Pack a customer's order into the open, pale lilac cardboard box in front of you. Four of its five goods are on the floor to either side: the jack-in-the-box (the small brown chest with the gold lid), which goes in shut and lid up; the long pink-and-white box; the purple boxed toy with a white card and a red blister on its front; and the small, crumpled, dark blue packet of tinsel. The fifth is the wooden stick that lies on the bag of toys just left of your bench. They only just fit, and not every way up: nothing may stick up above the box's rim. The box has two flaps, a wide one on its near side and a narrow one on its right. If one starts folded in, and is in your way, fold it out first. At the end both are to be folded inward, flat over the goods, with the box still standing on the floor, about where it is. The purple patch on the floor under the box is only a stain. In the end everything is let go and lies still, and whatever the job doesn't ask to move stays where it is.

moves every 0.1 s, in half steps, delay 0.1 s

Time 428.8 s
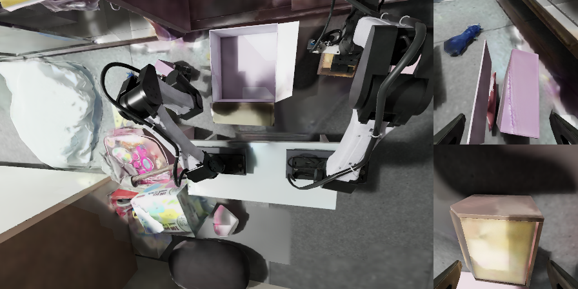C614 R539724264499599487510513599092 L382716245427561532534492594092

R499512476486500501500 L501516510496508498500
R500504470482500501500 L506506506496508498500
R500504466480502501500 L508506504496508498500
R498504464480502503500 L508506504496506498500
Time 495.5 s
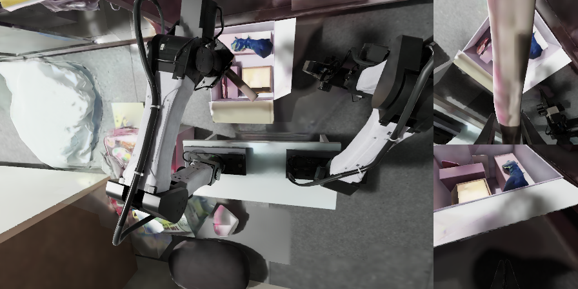C614 R511712253419554523528501596000 L457649252500600499566501575026

L510638495
L505656484492500502500
L505656482492500502500
L505642482492502502500
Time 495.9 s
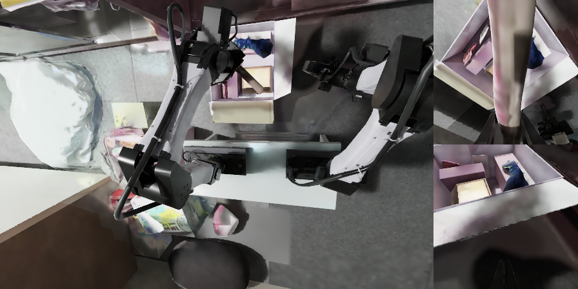C614 R511712253419554523528501596000 L459672254500600501566499575026

L505628484492502502500
L505604486494502502500
L505584488
L505558490
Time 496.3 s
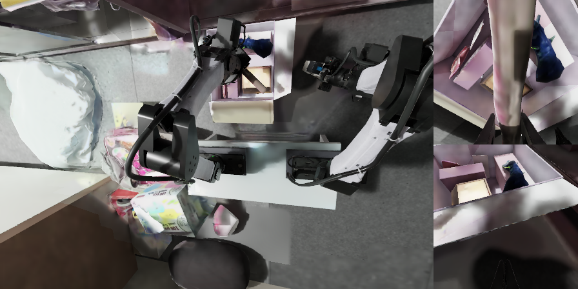C614 R511712253419554523528501596000 L458693253500600499566501575026

L506540492
L506522494
L506512494
L506508494
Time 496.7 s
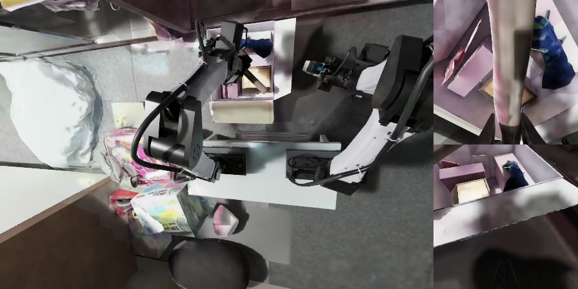C614 R511712253419554523528501596000 L458698253500600498566501575026

L506508494
L506508494
L506508494
L506506494
L504504496
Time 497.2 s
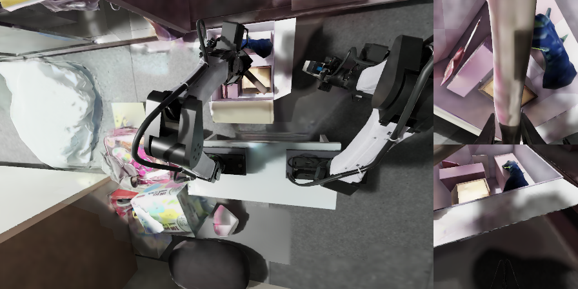C614 R511712253419554523528501596000 L459699252500600498566502575026

hold
hold
hold
L498514506
L495526512
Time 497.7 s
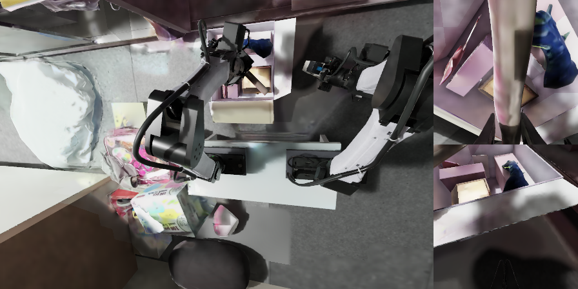C614 R511712253419554523528501596000 L459699252500600498566502575026

L493544510
L495550512
L495532514
L495528512
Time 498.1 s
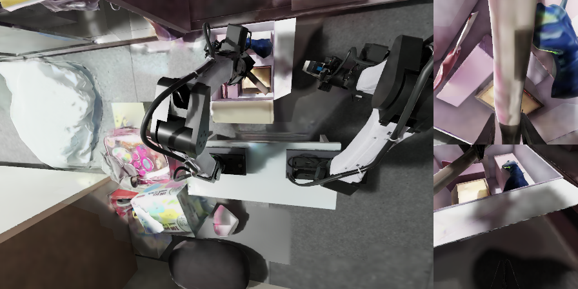C614 R511712253419554523528501596000 L459706251499600497566503575026

L497528518
L495532516
L495524514
L497516518
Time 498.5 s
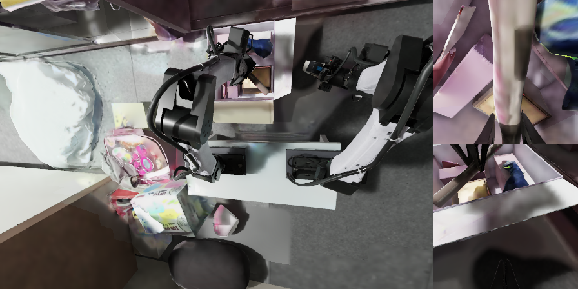C614 R511712253419554523528501596000 L459713250499600496566504575026

L497512522
L497512522
L497512522
L497512524
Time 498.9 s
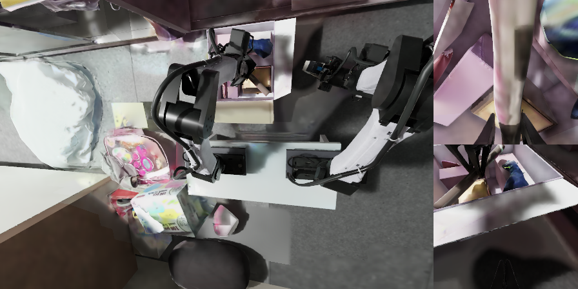C614 R511712253419554523528501596000 L459717250499600495566504575026

L498512526
L499506524
L499504524
L499502524
